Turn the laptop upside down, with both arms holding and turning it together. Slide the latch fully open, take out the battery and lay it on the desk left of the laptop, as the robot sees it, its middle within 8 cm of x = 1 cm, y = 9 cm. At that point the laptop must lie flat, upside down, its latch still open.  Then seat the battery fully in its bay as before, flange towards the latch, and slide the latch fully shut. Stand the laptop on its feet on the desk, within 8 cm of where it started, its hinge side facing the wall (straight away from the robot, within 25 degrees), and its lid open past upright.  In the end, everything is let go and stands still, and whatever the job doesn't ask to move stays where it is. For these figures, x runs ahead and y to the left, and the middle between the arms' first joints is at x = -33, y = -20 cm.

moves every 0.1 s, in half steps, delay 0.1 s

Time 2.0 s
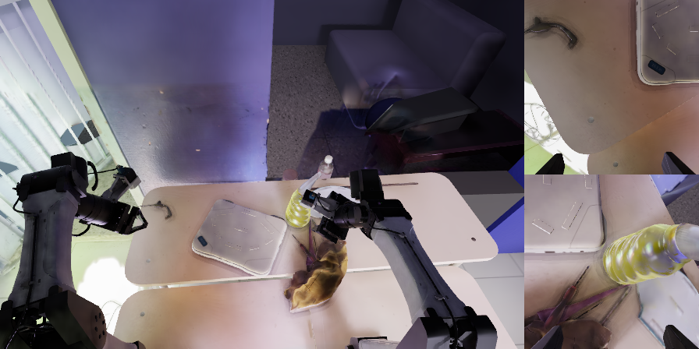C547 R541664360460577549536465586076 L422653348531589534591483462071

R438518503532446497500 L516524502501520478500
R438518498533446497500 L516522502501520478500
R440516497533446497500 L515522504501520478500
R441514495534448498500 L515520504501522478500
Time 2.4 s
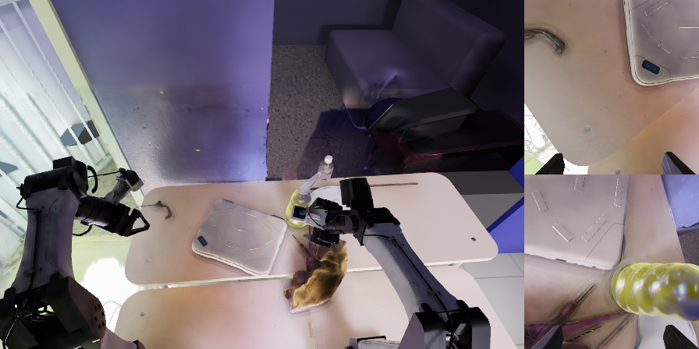C547 R533670359451574546514454588076 L422657350539586532586478454071

R440514493535448500500 L517520504501522478500
R443518494535448500500 L516518502503520477500
R446518497535446500500 L517518499505518476500
R453522511536452498500 L517516499504516474500
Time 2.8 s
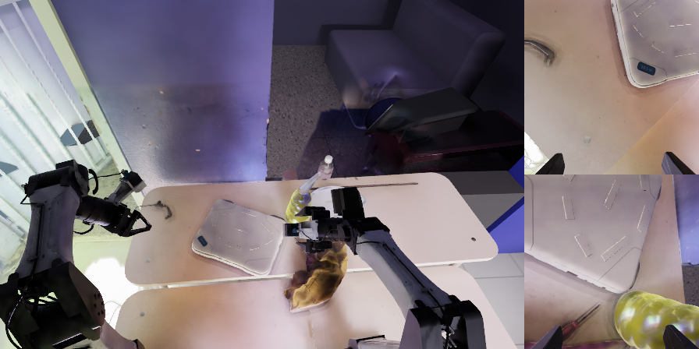C547 R527675357442570543493443582076 L423660351547583529580474445071

R458530518536456498500 L515516500506516473500
R464534528533462497500 L514514503507516475500
R470530532532468497500 L513514501505514476500
R476522534530474498500 L513508501506512478500
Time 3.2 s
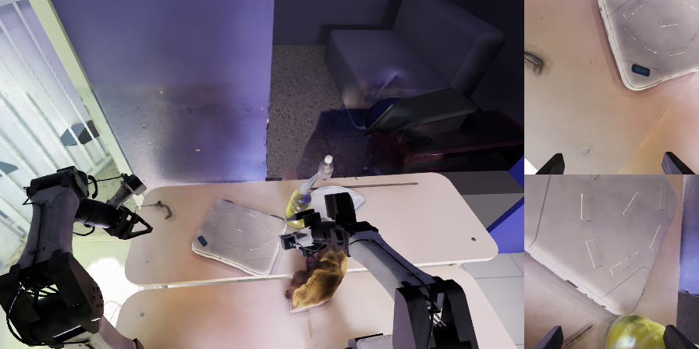C547 R523683361438567541476434571076 L423663352555578528573470438071

R479508522522480501500 L513504499503508481500
R481504517520482502500 L514502496501506482500
R482504514517484504500 L512502497501506482500
R483510512514484503500 L511504495499506483500
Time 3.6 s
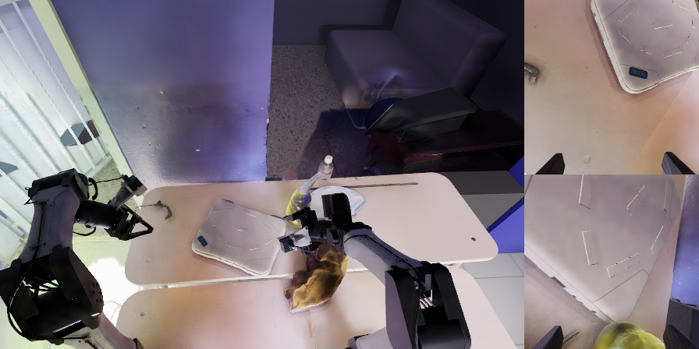C547 R522685364437564543471429564076 L424664353558576528570470435071

R485514511512486502500 L511506495499504483500
R487510510510486502500 L510504493499504483500
R487508510510488502500 L510502493499504483500
R487510510510488502500 L509502496499502483500
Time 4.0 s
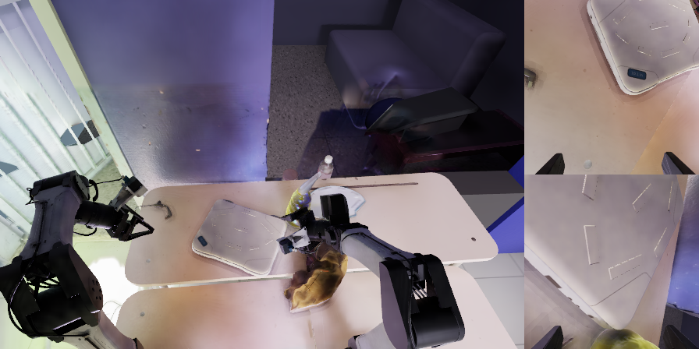C547 R522687366436564543468427560076 L424665353561575528568470433071

R488506507508490503500 L511502495497502484500
R488502503506492504500 L510500493496502486500
R489498500504492505500 L510498493496500486500
R490498498502492506500 L509498492496500486500
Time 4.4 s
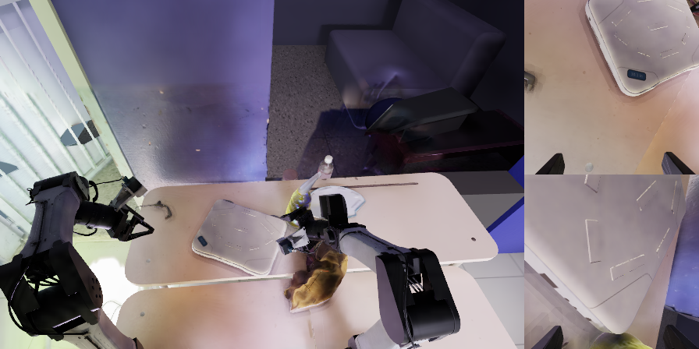C547 R521688367435563544466425557076 L424665354562574528567470432071

R490500496502494506500 L509498492495500487500
R491500495500494504500 L509498492495500489500
R492500497 L508500492494500492500
R495498498 L506498493498500494500
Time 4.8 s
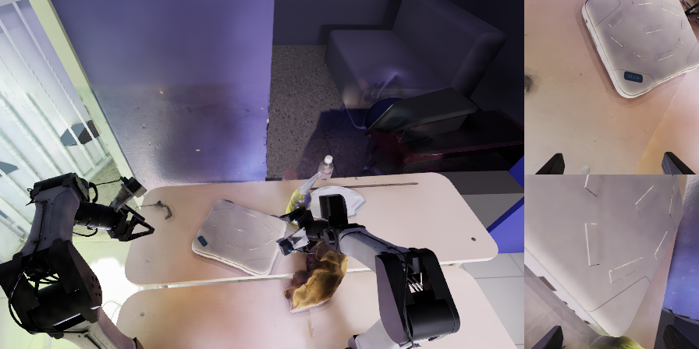C547 R521688367434561543466424556076 L425665353565571527565466432071

L502498495
hold
hold
hold
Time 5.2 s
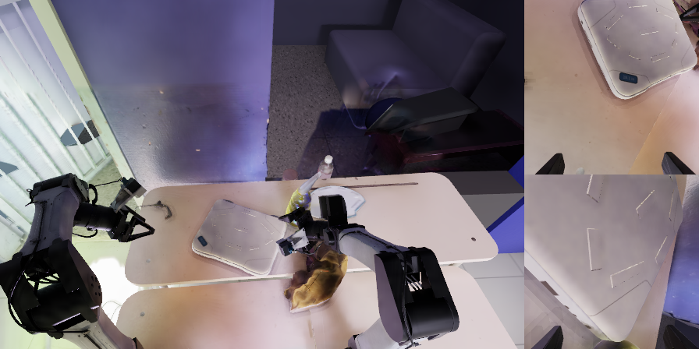C547 R520688366433561542466424556076 L425665352566570527565464433071

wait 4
R483492505507496506494
R466486506513490510494
R449472509517486514500
R442462507519482518500
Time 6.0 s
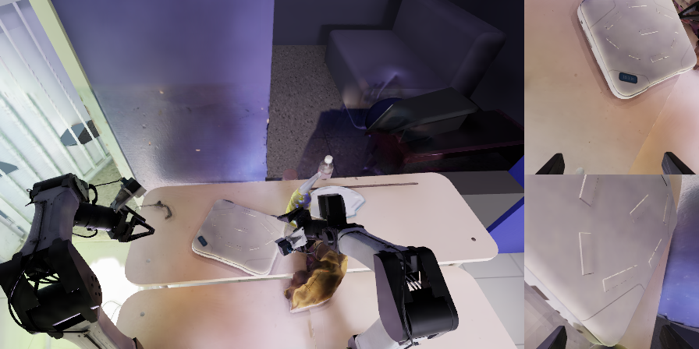C547 R517687367430557542466421551071 L425665352566570527565464433071

R440468512516492517500
R425470519516498522500
R408470524517500525500
R395470525518502527500
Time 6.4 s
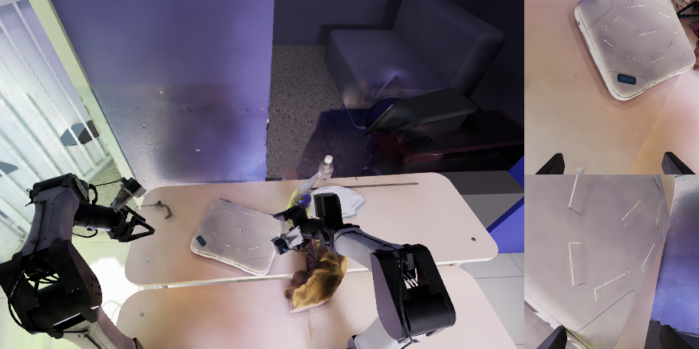C547 R514687368430557544467421551070 L425665352566570527565464433071

R500500500500500500500
R500500500500500500500
R509500490
R505496491
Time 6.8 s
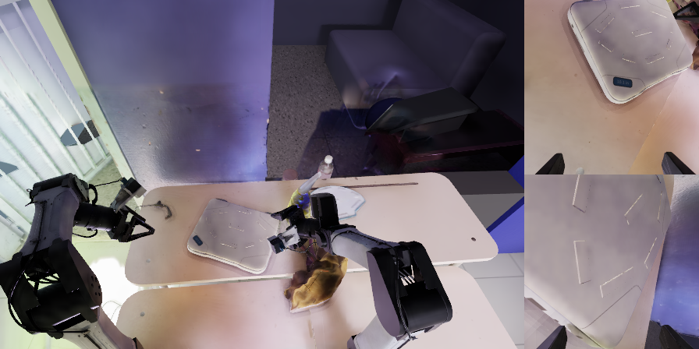C547 R513687369430556544468420551070 L425665352566570527565464433071

R506496493
R505496496
R503496497
R503496497
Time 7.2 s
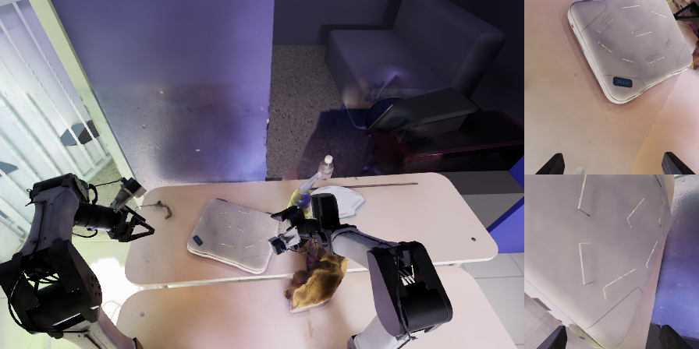C547 R514687369429556543468420551070 L425665352566570527565464433071

R503496497
R475484493507496510500
R445474489510490519500
R448476490510490519500
R442482496508496518500
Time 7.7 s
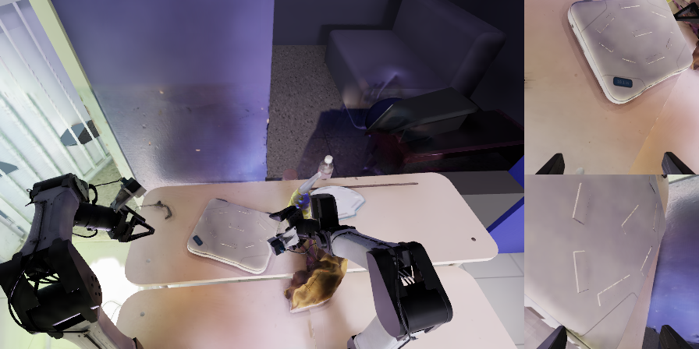C547 R512687368428553544470418550070 L425665353566570527565465433071

R424484500509498522500
R406486503512500523500
R500500500500500500500
R500500500500500500500
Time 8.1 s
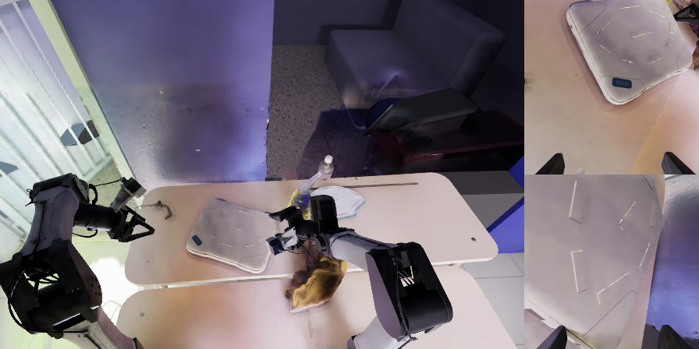C547 R514688368430555545471419552070 L425665353566570527565465433071

R488492498
R477490497504494505500
R490492502
R495494504
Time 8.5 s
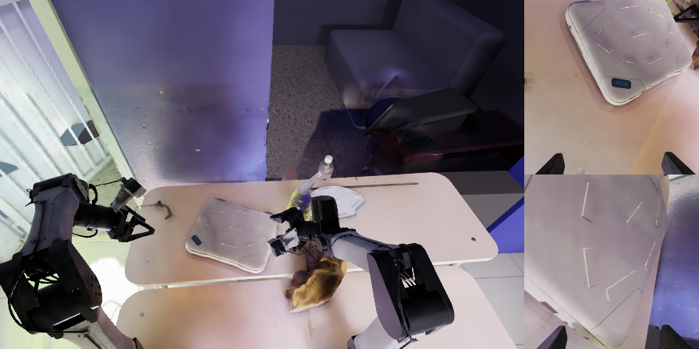C547 R513687367428554544470419551070 L425665353566570527565465433071

R495494504
R491502510510504504500
R485510515517506504500
R451480508524496511500
R420450501527484517500
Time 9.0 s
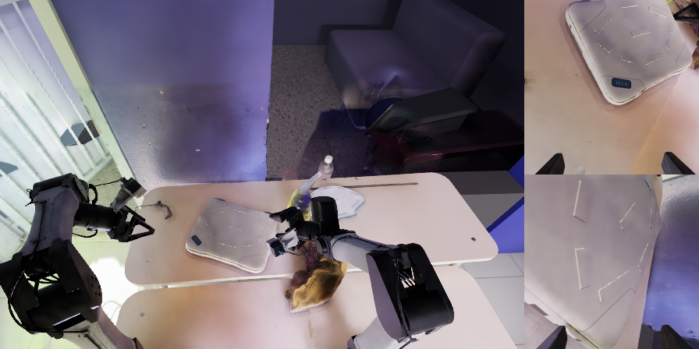C547 R511687368427550547472416546070 L425665353566570527565465433071

R398450505528482519500
R500500500500500500500
R500500500500500500500
R508498494
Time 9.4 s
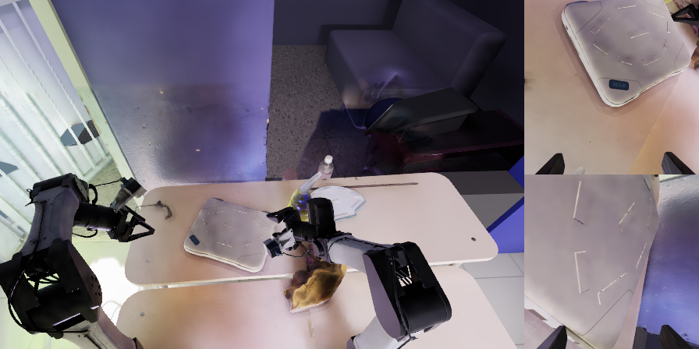C547 R511686369428549549472415545070 L425665353566570527565465433071

R503496492
R504498494
R503498497
R503498497
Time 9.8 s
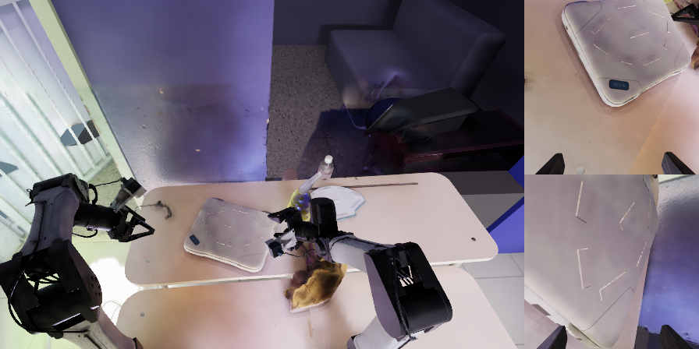C547 R511686368426549547472415544070 L425665353566570527565465433071

R503500497
R503508497503502501500
R501516497506506504500
R497516497506506504500
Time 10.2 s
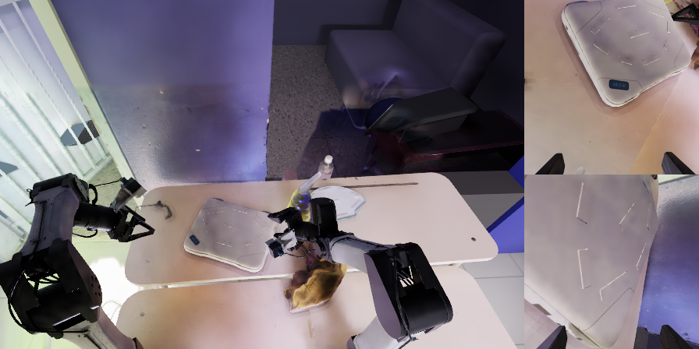C547 R511687367426548548473414544070 L425665353566570527565465433071

R491508504506506504500
R486500513508506503500
R481502510506506504500
R477504508505506502500
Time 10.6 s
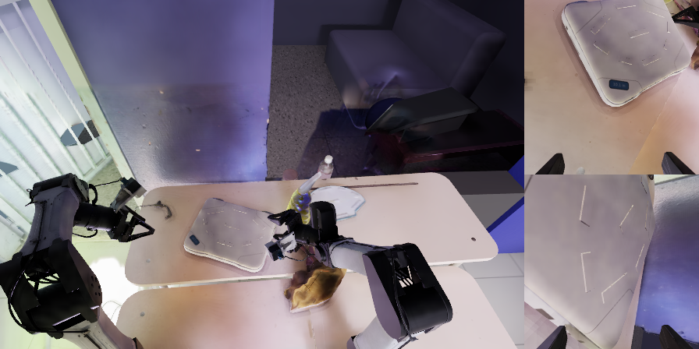C547 R510686368426544550474412540070 L425665353566570527565465433071

R475506508503506501500
R469504509505504502500
R462500512507504501500
R454498515510502502500
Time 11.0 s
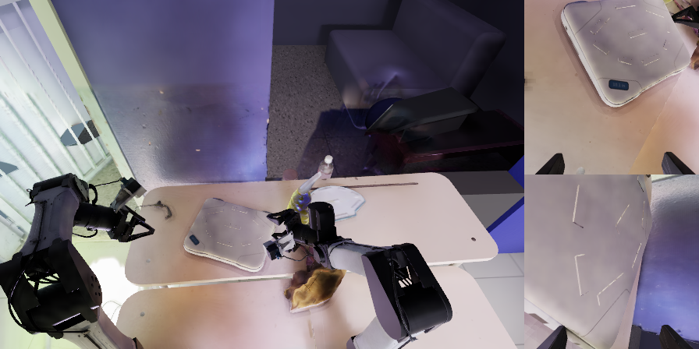C547 R509686368427544552475412541070 L425665353566570527565465433071

R500500500500500500500
R500500500
R508502492
R506502493
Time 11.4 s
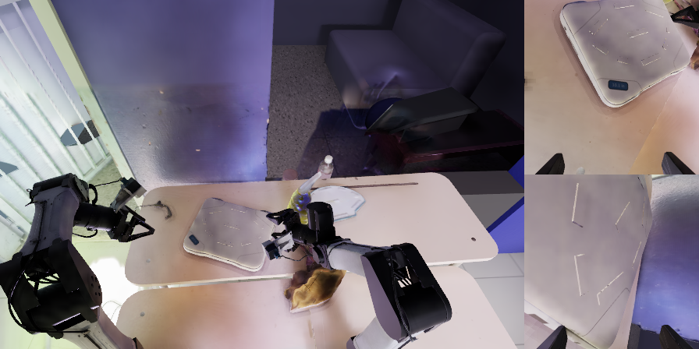C547 R509686369428545553475412540070 L425665353566570527565465433071

R512504486 L509510511487492490500
R517506484 L518520523477486482500
R520508476497496499500 L525528533469480472500
R516508471499494498500 L530528539465478469500
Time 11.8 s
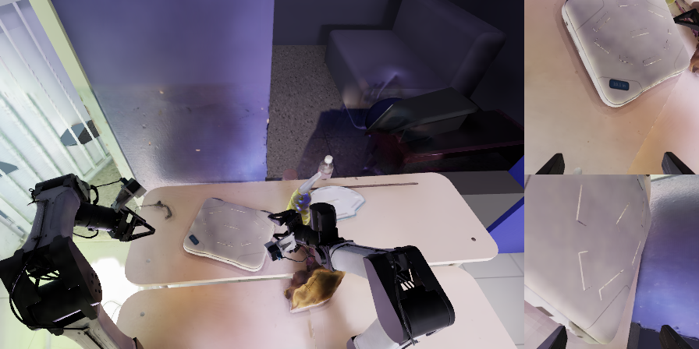C547 R511686367427544552476412540070 L425669354568569523566456440071

R503510462499484498500 L537522541466476467500
R493514453498476496500 L537518541466476467500
R486516447496470495500 L539518540464474466500
R485518444496468495500 L539518540462474466500
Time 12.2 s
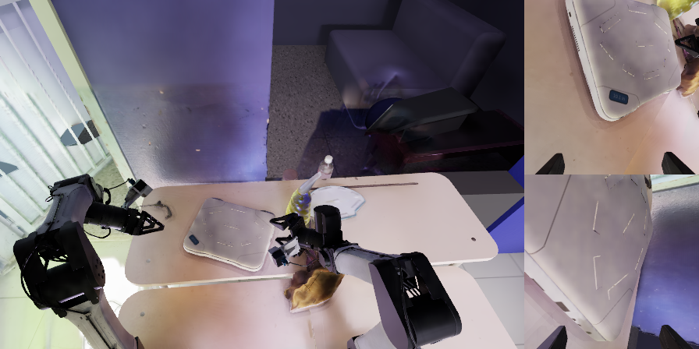C547 R511686362423544546471412537070 L430675359575563518564437457071

R484516442496468495500 L538520538462476466500
R484516442498466496500 L540520537460476467500
R483516444495468498500 L539522536460476467500
R484516446493468499500 L540522533458478468500
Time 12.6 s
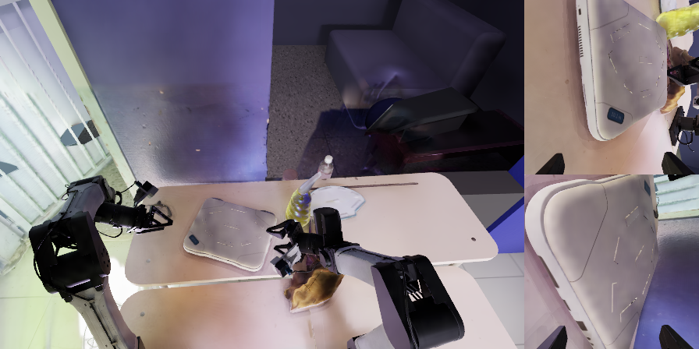C547 R509687355418546533464413533070 L434680364582556515558421478071

R485518454493476499500 L539524531457478471500
R487518464495484498500 L539524529457478471500
R490522476497490499500 L535526522468484477500
R491526480496492500500 L529524516480488483500
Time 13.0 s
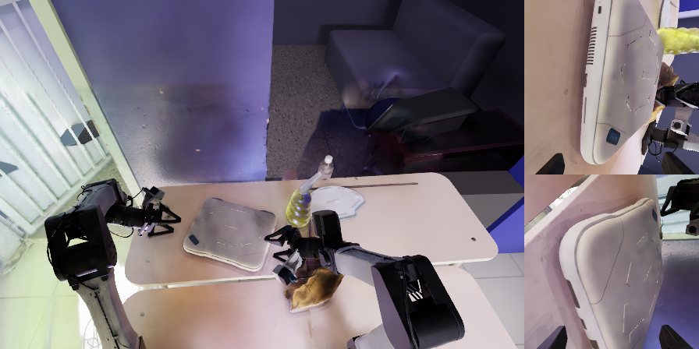C547 R508689350415547526461413531070 L439686367586549511549413500071

R495528483496496500500 L524520511488492488500
R495526487 L520512507493494490500
R493524490 L520516502494496492500
R492522491 L520518500494498492500
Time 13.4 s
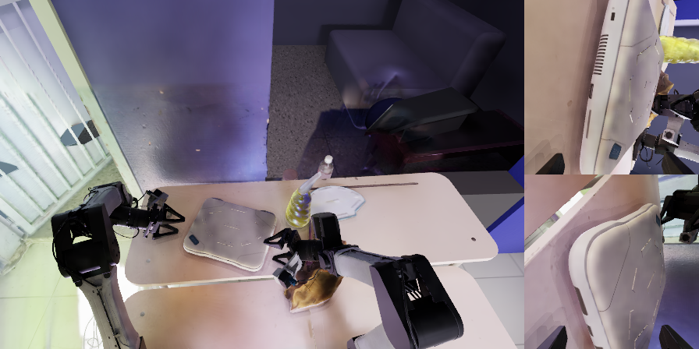C547 R508690349415547525461413531070 L440688368587547513547412503071

R493524490 L519520498494498492500
R493526490 L519520498495498493500
R496528491 L520522496495498493500
R494526492496498500500 L518520497495498493500
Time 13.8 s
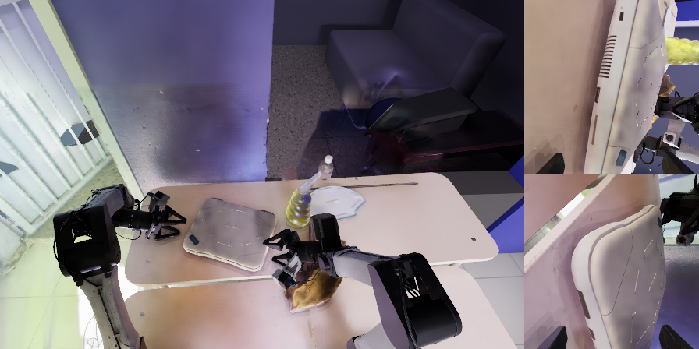C547 R508691349415546525461413530070 L441691368587547513547412504071

R496522491 L516514497495500493500
R496520491 L514510498495500493500
R496518491 L514508496496500495500
R496518491 L514508496496500495500
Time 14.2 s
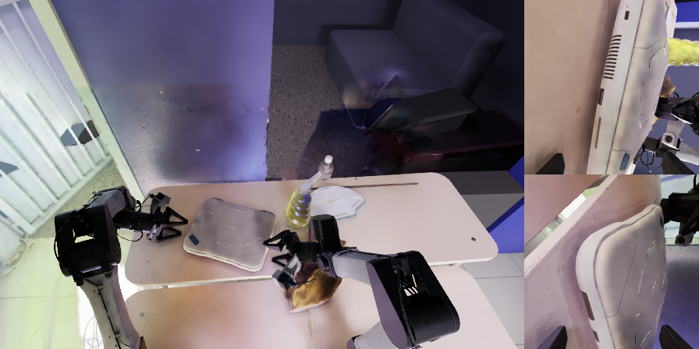C547 R508692349415546525461413530070 L441692368587547513547412504071

R496518491 L514510496496500495500
R496514491 L514510496496500495500
R499514492495500498500 L511508495496502495500
R501514493494500496500 L507510497
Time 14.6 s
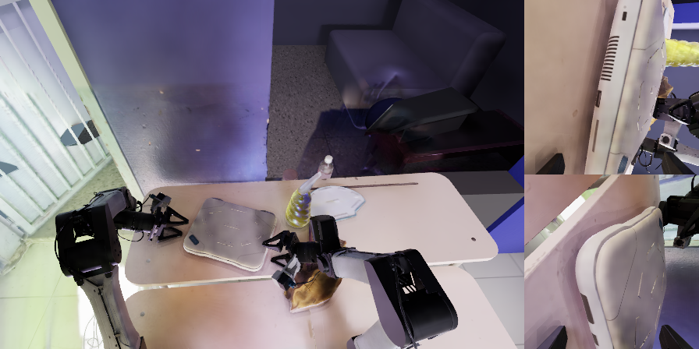C547 R507692348414545524462412528070 L443692368589544514544410505071

R501514493494500496500 L503508497
R502514495494502496500 L500508496
R502514495494502496500 L500508496
R504514494494502496500 L498508496
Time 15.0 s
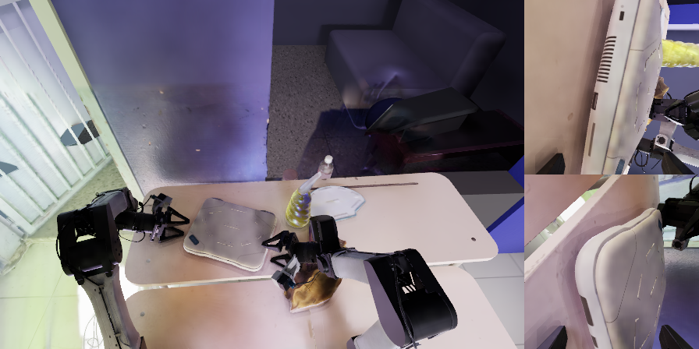C547 R507692348414545524462412528070 L443692369589543514543410505071

R504514494494502496500 L498508496
R505512496494502496500 L498508496
R505512496494502496500 L500508496
R503512497494502496500 L500508496
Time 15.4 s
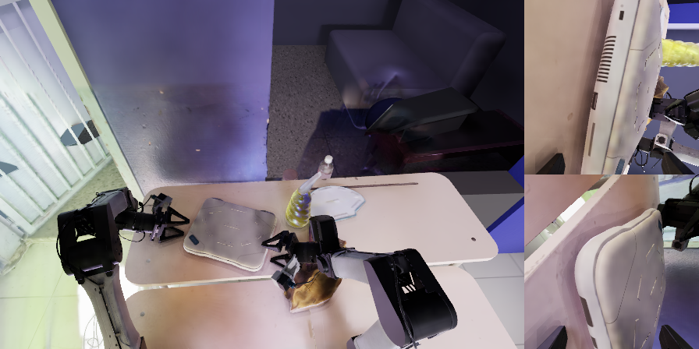C547 R507692348414545524462412528070 L443692369589543513542410505071

R503512497494502496500 L498506496
R502510495495500498500 L498506496
R502510495495500498500 L498506496
R502510495495500498500 L500506496
R502510495495502498500 L498506496
R502510495495502498500 L499506498
R502510495495502498500 L499506498
R502510495495500498500 L499506498
R502510495495500498500 L499506498
R492510497499498498495 L512508493498500501495
R482512499502498499495 L521508489498500501495
R477510501506496499500 L528508488
R484506503 L520504491
